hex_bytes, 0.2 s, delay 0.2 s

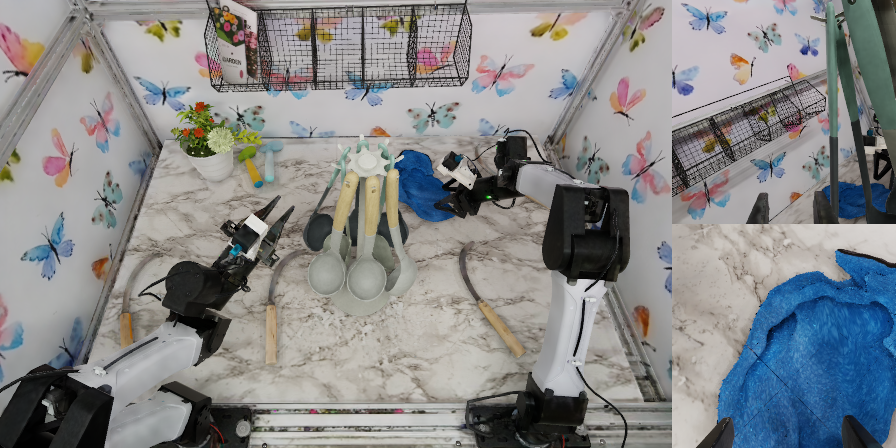R 250 785 617, -68 65 33, 46 2 89, 62. L -102 530 400, 61 -33 72, 79 38 -49, 22. Camera 835, -2 83 56, 100 2 0

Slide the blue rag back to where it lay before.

7A37DB87978D7F4860555800800800800800800C0F
